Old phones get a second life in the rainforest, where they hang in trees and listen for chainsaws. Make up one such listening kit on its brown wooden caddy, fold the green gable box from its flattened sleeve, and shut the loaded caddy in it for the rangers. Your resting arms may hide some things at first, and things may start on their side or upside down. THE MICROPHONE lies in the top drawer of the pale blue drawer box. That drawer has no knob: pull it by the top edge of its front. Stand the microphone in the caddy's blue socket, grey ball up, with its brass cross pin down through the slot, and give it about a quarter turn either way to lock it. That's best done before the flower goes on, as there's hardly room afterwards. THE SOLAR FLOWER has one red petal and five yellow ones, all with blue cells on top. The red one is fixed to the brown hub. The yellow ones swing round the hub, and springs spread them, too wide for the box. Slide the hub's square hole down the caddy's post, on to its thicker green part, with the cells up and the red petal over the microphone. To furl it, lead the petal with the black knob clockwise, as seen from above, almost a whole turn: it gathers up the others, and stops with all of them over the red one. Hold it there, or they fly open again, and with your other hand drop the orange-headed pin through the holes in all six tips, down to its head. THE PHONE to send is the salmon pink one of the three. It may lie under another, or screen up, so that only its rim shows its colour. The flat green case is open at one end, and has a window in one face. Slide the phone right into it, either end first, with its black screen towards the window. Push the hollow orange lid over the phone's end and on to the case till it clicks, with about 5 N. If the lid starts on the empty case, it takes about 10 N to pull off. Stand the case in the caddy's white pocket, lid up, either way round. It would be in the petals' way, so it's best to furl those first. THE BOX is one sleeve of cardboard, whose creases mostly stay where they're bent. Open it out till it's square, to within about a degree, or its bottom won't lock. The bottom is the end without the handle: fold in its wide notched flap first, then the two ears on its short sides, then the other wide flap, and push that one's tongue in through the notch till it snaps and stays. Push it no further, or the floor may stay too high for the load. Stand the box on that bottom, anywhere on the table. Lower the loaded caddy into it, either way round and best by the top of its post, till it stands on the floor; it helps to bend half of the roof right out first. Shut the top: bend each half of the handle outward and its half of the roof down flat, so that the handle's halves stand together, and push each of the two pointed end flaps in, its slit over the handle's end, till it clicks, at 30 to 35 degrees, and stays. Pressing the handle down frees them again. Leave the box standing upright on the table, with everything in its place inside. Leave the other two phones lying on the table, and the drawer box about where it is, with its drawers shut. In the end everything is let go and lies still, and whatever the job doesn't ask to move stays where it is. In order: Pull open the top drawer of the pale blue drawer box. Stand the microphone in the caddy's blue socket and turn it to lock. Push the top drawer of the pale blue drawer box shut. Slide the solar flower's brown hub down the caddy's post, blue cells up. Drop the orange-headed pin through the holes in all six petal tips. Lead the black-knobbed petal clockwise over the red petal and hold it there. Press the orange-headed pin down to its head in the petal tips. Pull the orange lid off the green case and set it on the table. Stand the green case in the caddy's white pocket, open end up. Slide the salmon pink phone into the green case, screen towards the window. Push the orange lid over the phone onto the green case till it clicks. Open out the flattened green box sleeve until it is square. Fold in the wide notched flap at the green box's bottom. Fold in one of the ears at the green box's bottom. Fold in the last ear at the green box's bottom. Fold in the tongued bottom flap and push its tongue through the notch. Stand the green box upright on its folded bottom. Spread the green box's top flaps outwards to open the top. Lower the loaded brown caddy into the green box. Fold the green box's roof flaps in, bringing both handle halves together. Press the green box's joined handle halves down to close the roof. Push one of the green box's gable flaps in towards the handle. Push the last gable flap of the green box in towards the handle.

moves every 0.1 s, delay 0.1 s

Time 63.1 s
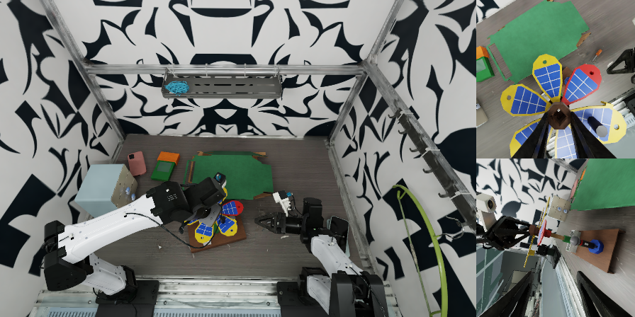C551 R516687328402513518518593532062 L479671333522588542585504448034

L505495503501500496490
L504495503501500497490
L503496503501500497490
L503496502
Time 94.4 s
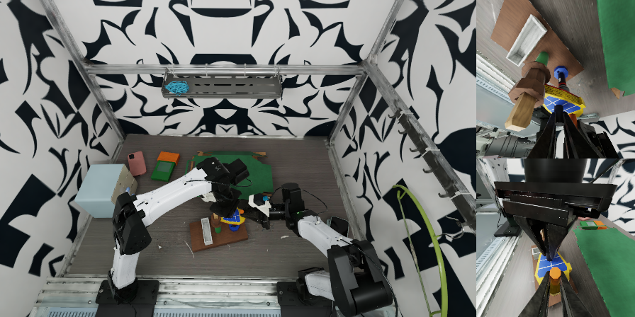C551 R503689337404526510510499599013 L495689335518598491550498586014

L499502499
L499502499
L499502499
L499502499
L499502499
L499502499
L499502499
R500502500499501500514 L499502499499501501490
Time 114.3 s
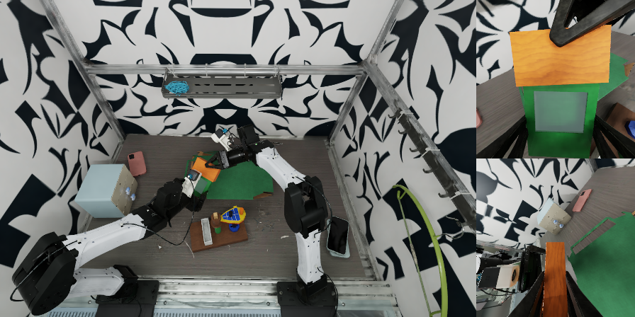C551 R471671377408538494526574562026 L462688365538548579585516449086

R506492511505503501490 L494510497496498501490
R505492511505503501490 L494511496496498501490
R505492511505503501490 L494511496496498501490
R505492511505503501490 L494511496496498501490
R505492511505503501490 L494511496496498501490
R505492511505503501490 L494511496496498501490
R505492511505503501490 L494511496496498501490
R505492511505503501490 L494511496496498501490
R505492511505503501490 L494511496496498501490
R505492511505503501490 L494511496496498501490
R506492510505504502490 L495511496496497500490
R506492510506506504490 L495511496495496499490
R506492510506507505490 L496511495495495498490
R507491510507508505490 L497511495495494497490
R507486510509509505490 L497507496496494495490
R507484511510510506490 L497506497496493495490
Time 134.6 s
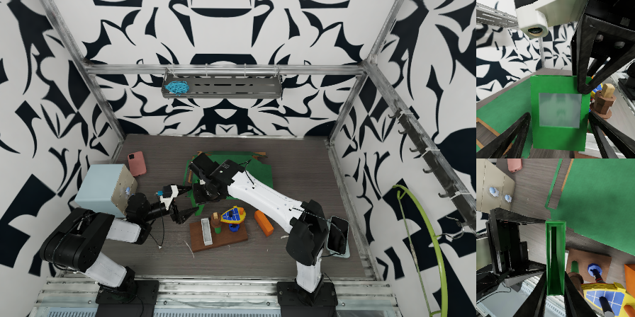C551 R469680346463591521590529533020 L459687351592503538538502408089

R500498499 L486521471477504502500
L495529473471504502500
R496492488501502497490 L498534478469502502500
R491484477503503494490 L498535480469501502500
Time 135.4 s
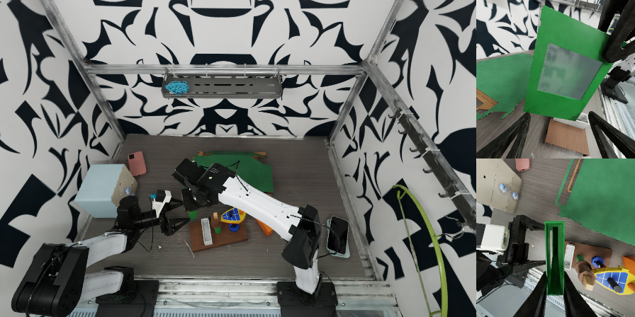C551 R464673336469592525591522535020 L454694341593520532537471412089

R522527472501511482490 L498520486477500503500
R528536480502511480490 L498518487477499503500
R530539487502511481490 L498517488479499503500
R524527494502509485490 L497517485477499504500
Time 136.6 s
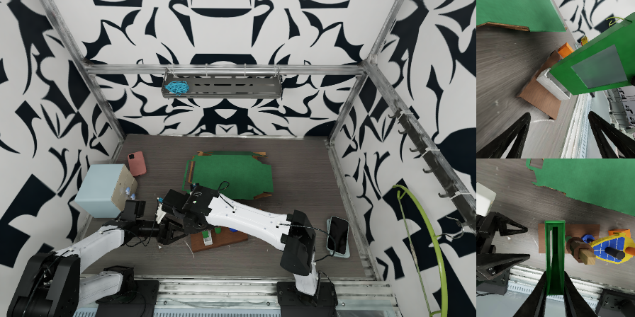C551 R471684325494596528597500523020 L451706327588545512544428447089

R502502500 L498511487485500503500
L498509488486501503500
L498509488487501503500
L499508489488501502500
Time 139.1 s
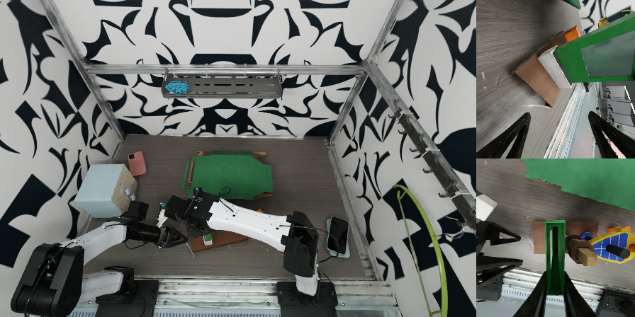C551 R474688324496596529598498522020 L451710321586551501548421462089

R497502499
R497504499
R496505499
R496508499
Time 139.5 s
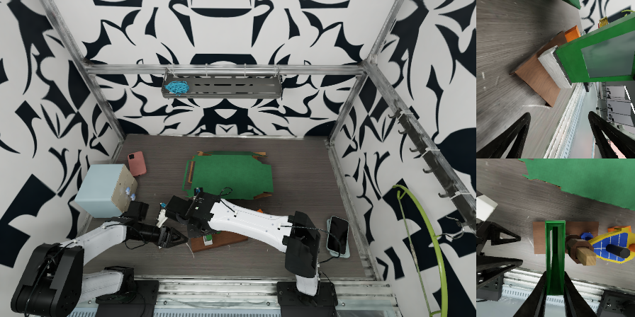C551 R474688324495596529598498521020 L451710321586551501548421462089

R496511499
R495511499
R495511500
R495511500
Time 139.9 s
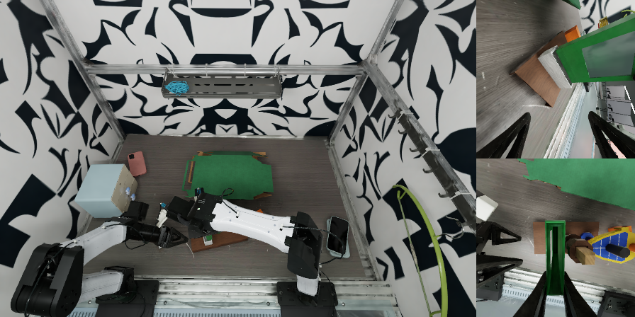C551 R474687323494595530598499522020 L451710321586551501548421462089

R495511500
R495511500
R495511500
R495511500
R495511500
R495511500
R495511500
R495511500
R495511500
R495511500
R495506500
R495501500
R495497500
R495492500
R495492499
R497493499
R500495499
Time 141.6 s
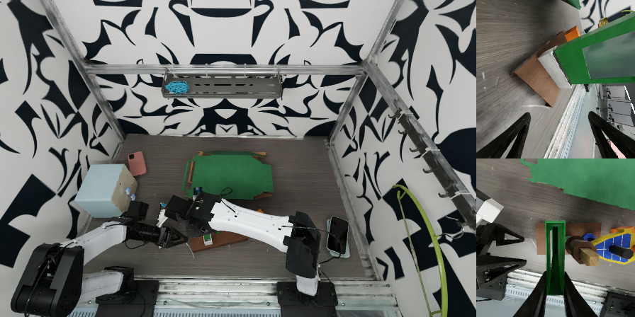C551 R472687324493595530598501521020 L451710321586551502548421462089

R501496499
R501496499
R501496499
R501497500
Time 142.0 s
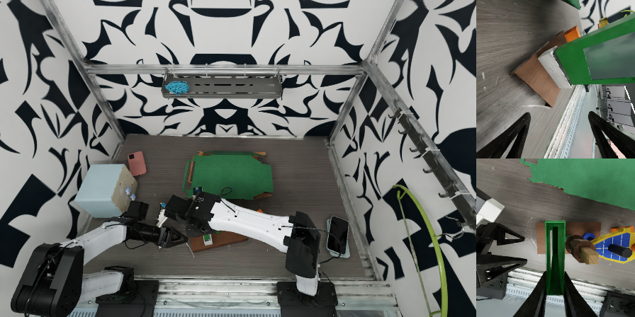C551 R472686323493595529598501521020 L451710321586551502548421462089

R501498500
hold
hold
hold
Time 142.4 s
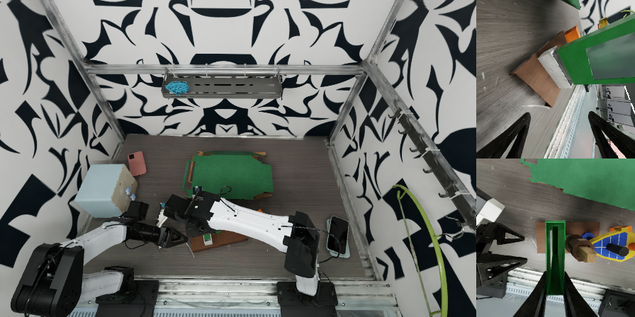C551 R473686323494596529598500521020 L451710321586551502548421462089

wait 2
R499501500
R499503500
R499505500
R500507500
R500509500
R501510500
R502511499
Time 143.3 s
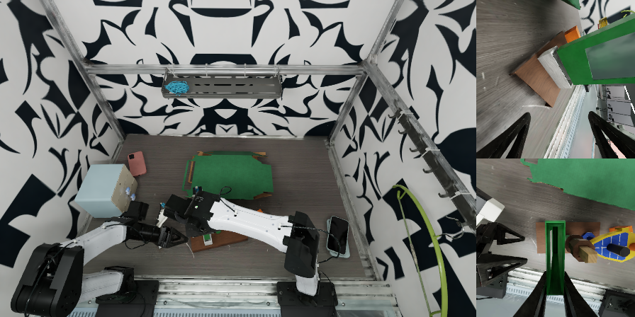C551 R472686323494595529598500521020 L451710321586551502548421462089

R502511499
R501512499
R501513500
R501511500
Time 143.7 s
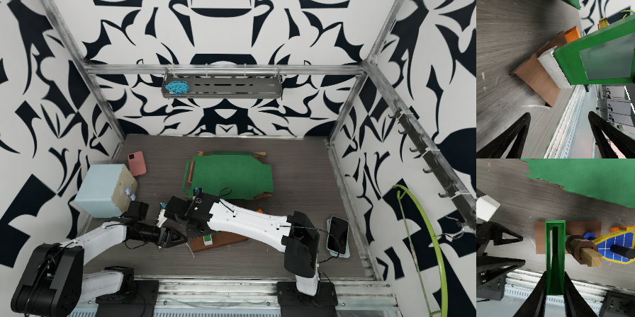C551 R472688323494596529598500521020 L451710321586551502548421462089

R502509500
R502505500
R502505500
R502505500
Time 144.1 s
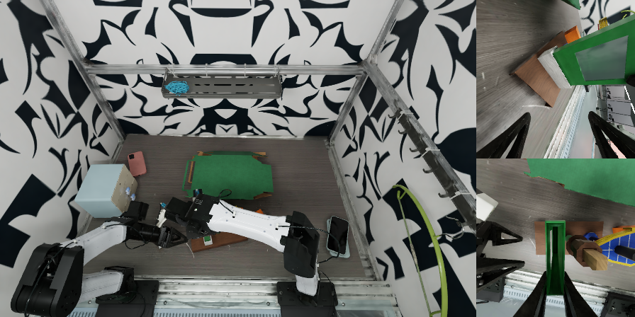C551 R472689323494596529598500521020 L451710321586551502548421462089

R503505500
R502503500
R502501500
R502499500
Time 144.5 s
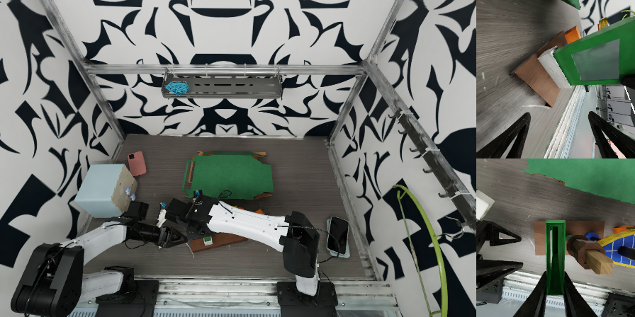C551 R472691323494596528598500521020 L451710321586551502548421462089

R502498500
R502498500
R502497500
R502497500
R501497501
R501497501
R501497501
R501497501
R501503501
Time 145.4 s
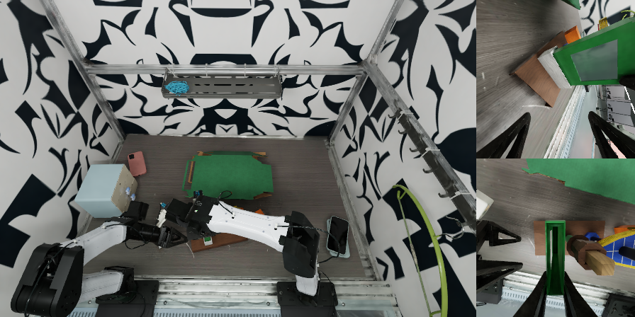C551 R472691323494596529598500521020 L451710321586551502548421462089

R500508501
R500513501
R500513501
R500510501
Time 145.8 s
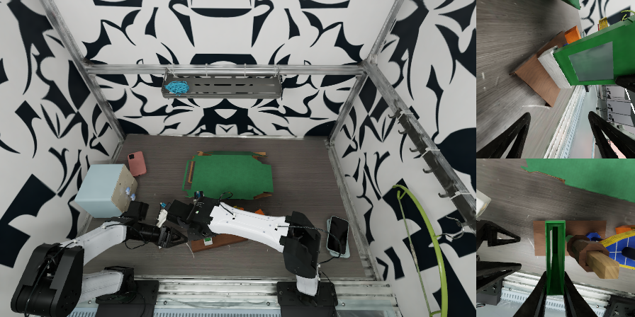C551 R473693323493596529598500521020 L451710321586551502548421462089

R500509501
R499509501
R500510501
R500510502
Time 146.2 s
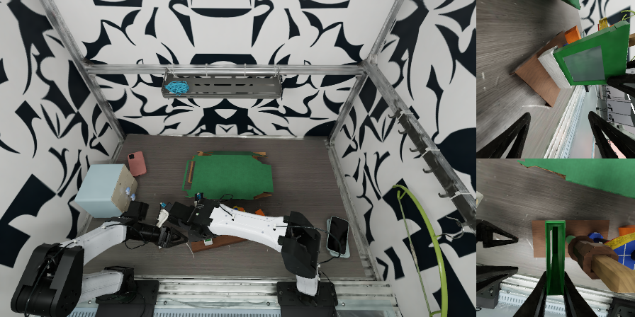C551 R473696323493596529598500521020 L451710321586551502548421462089

R500507502
R499505501
R500505501
R500505501
R500505501
R500505500
R500505500
R500505501
R500505501
R500505501
R500504500
R500505500
R500504500
R500504500500499499514
R500504500500499499514
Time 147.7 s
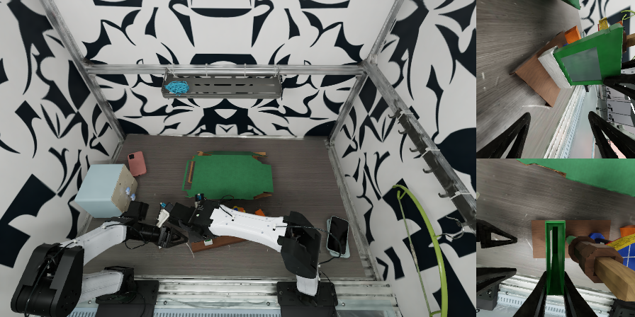C551 R473696323493595529598501521020 L451710321586551502548421462089

R500504500500499499512
hold
R498499501
R499498501
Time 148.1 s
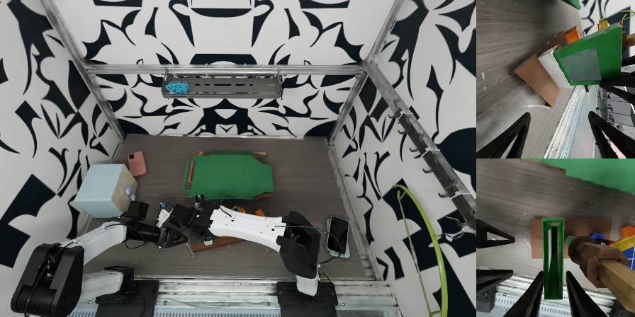C551 R473698323494596529598500522032 L451710321586551502548421462089

R499498501
R499497501
R500483497
R500469493
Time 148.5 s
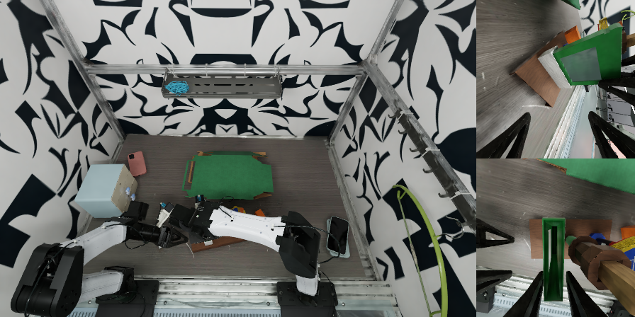C551 R473698323494596529597500522032 L451710321586551502548421462089

R496461493504497500500
R495461493507493498500
R491473496511488495500
R488484502514484493500
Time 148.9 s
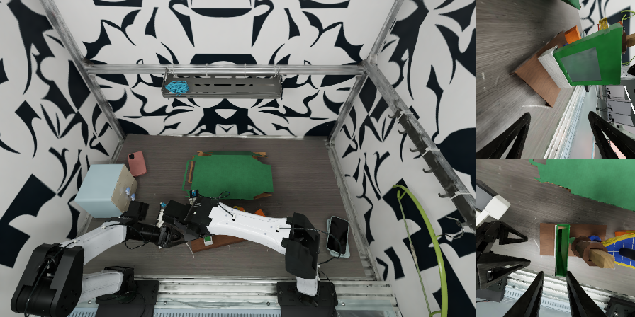C551 R469687322490594533597501526032 L451710321586551502548421462089

R485494508517482490500
R482497511518482490500
R479495514519481490500
R476492516520481492500
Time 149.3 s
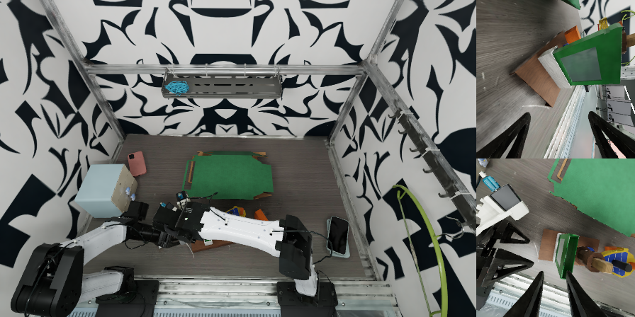C551 R465686324492589545590487541032 L451710321586551502548421462089

R477491516519483493500 L495496514499497503500
R479492514517485493500 L489493528499494506500
R480492513515486494500 L485490539499492509500
R480493513514487494500 L480492542498490511500
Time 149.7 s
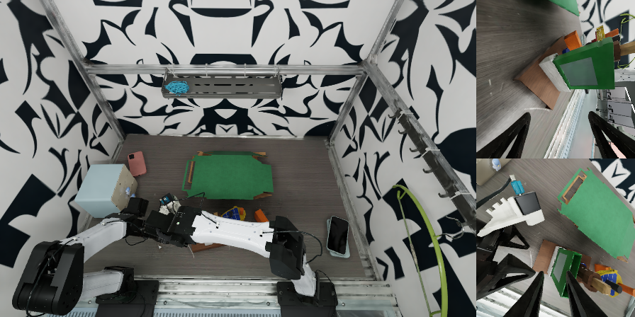C551 R460685329492582557580472552032 L450707326585552504549421462089

R480494513514487494500 L478495538495490513500
R479494512514487494500 L477498536494489513500
R479495511514488494500 L476499537493489514500
R479495512514488494500 L475500536493489514500
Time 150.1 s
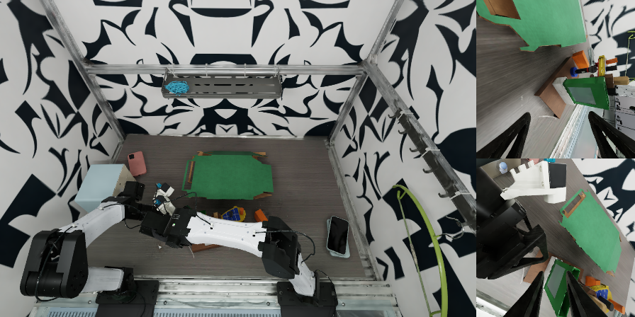C551 R456686333491576565570459558032 L445702340580559512559426467089

R479495512514488494500 L474500537493489514500
R479495512514488494500 L474501537493489514500
R480496512514489493500 L473502537493489514500
R480499512514489493500 L473502537493489514500
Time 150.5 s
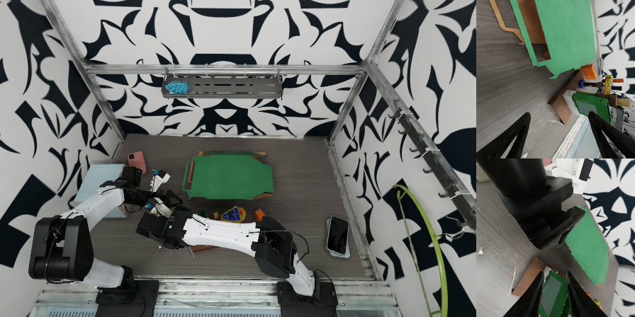C551 R451686337489568572559446560032 L440699354572567517569432474089

R481501512513489492500 L473503538493488514500
R481502511513489492500 L473504538493488514500
R483503511513489491500 L473506538493488514500
R484506511513490491500 L472507539494488515500
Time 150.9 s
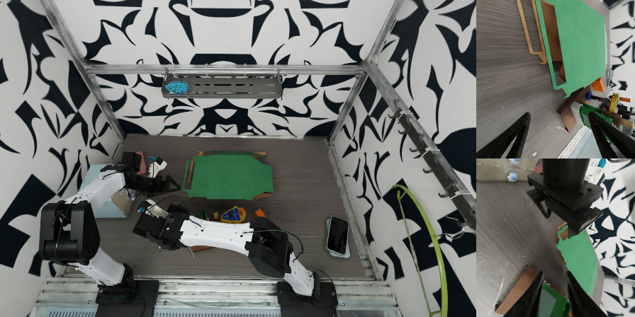C551 R446686341486561578547434559032 L435697367563575522578439483089

R484507512513490490500 L471508539494488515500
R485507512513490491500 L471509539494488515500
R485506513513491491500 L470511539494488515500
R485506512513491491500 L470513538494488515500
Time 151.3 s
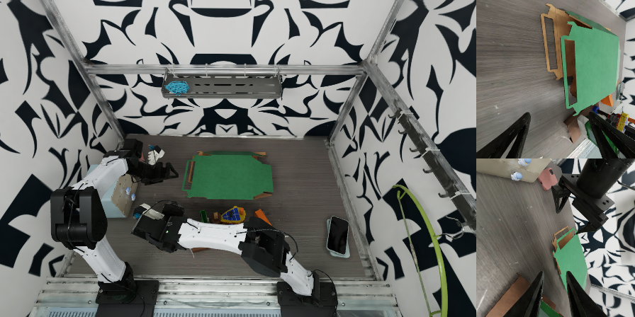C551 R442688344484553583532423555032 L430697381552581526585448491089

R484505512513491491500 L469514537495488515500
R485506512513491491500 L467516536495487516500
R485505512513491491500 L465517536495486516500
R486504512513492491500 L464518536495486516500
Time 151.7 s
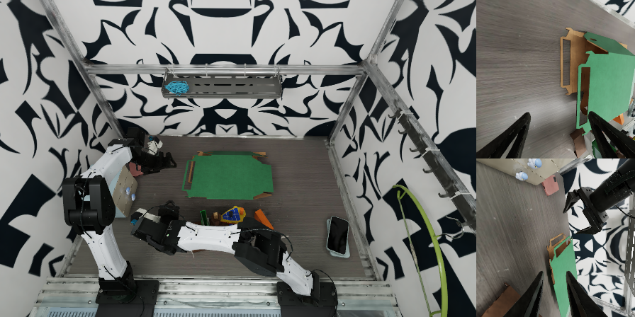C551 R438690347481546587517415549032 L424698395540587529591458499089

R486504513513492491500 L461520533495486516500
R486503512513492492500 L457522530495486516500
R487504512513492492500 L455523527495486516500
R486503511514492492500 L451524523494485516500
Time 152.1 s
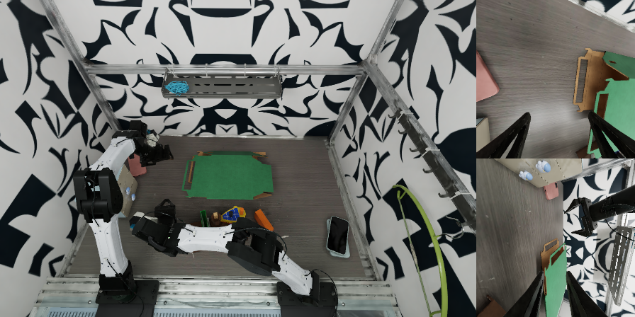C551 R434692350478538590503408540032 L416702407527591532595469509089

R485502511514492492500 L449525518494485516500
R485501511513492492500 L447525514493485516500
R485500511513492492500 L445525508493486515500
R485499511513491492500 L443525504492487514500
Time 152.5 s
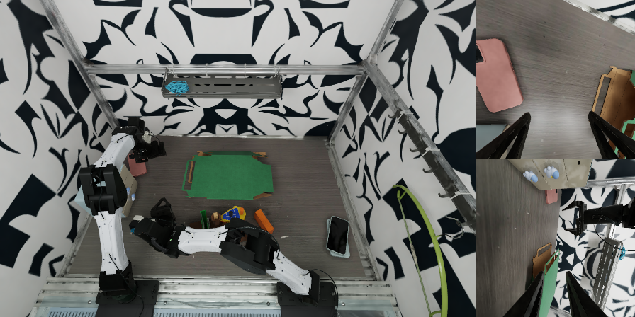C551 R430694353474530592489405528032 L405707415513594533596480521089

R486500510513492493500 L445524498492488513500
R488500507510493495500 L456520496493490511500
R491499504506495499500 L463518493493492509500
R494498501503496501500 L468515493494493508500
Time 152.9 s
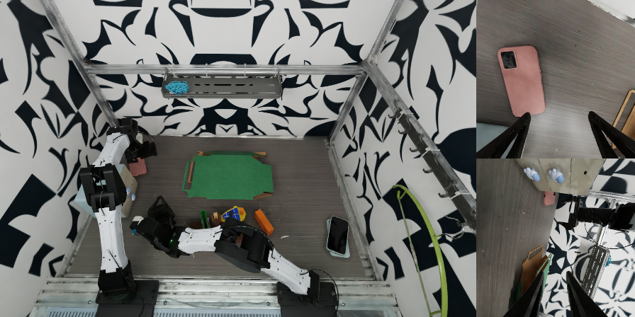C551 R427695355471523593478404517032 L392711417502595530595488530089

R495497500501496503500 L470514494494493507500
R496499500500497503500 L470515493494494507500
R496500500500497503500 L472515493494494506500
R497500500500498503500 L476514492494495506500
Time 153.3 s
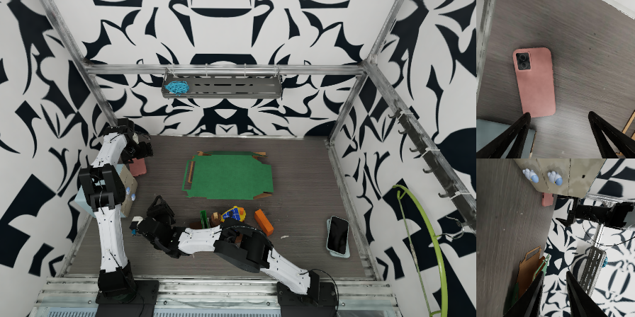C551 R426694356470521593477404514032 L387712417498596528594492534089

L478513493495496506500
L479513493495496506500
L479513494495496506500
L479513494495496506500
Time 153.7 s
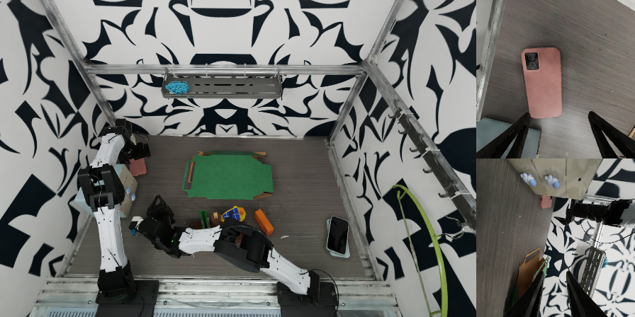C551 R426694356468520593479403514032 L383713416496596526593494536089

R501502500 L482513494495496505500
R501502500 L484511494496497505500
R501502500 L487510494496497504500
L488510495496498504500
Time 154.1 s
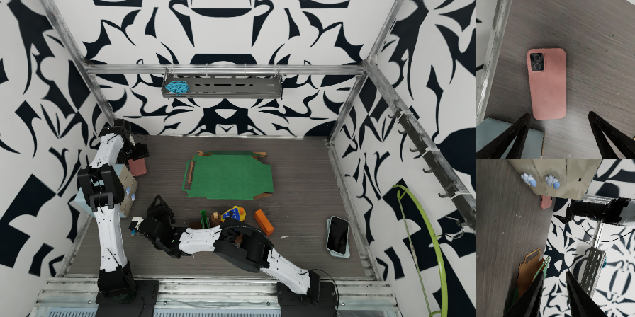C551 R426694356468520592479403514032 L381714416495597525592495538089

L488510495496498504500
L488510495496498504500
L489509495497498504500
L492506496498498503500
L496503498
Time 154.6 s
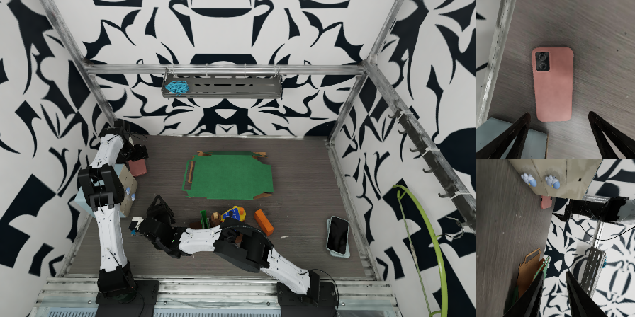C551 R426694356468520592479403514032 L379716415492597523592498539089

L500503499
L501503499
L502502499
L502501500
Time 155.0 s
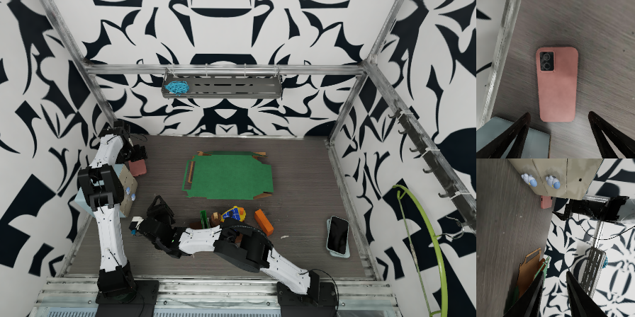C551 R426694356468520592479403514032 L378717414490597522592500540089

L501498502
L501497502
L501497502
L501498501
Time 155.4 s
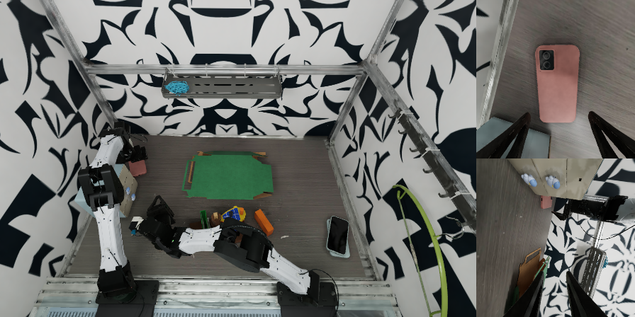C551 R426694356468520592479403514032 L378717414490597522592500540089

L501497501
L501497501
L499506504502501500500
L497513506503502501500
L496517507504502501500
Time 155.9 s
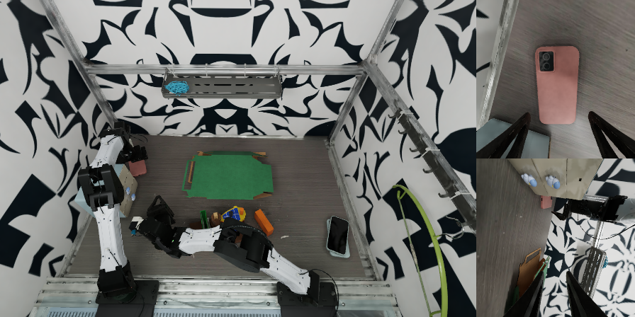C551 R426694356468520592479403514032 L378718415490597522592500540089

L496514509504502501500
L495508511504502501500
L495505511504502501500
L495509508
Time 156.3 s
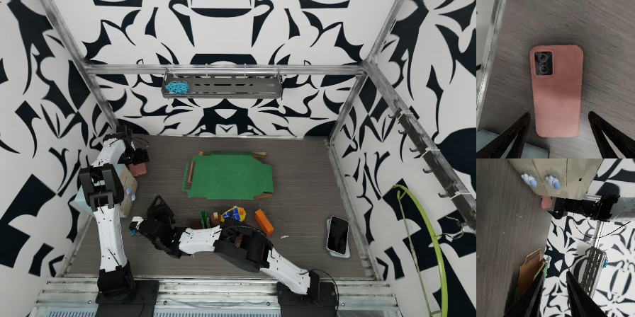C551 R426695356468520592479403514032 L378723416490596524592500539089

L495512507
L496515504
L496517503
L496513503
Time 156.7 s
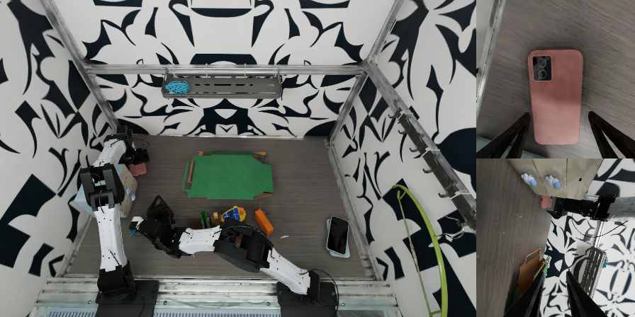C551 R426694356468520592479403514032 L377725417489596526592500539089

L497510502
L497510500
L497510499
L498510498
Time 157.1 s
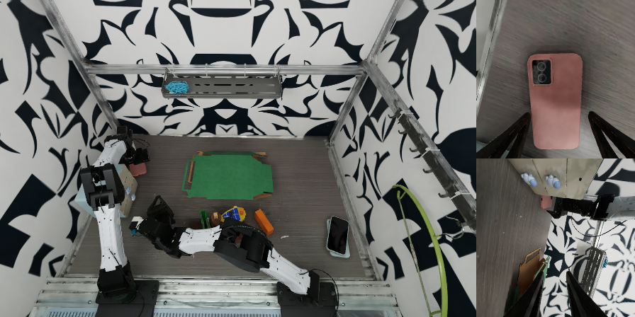C551 R426694356468520593479403514032 L377725418489596527592499539089

L498511498498501499460
L498510498498501500460
L500507499499501499460
L500507499499501499460
